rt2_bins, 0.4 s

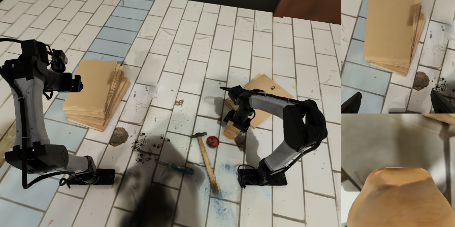R 236 -283 38, -7 3 -100, -57 -82 1, 70. L 278 425 317, 46 0 -89, 1 -100 1, 92. Camera -199 27 932, 50 0 -86, 0 -100 0

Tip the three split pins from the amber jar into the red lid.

0 128 128 128 129 128 128 10 128 128 128 128 128 128 0
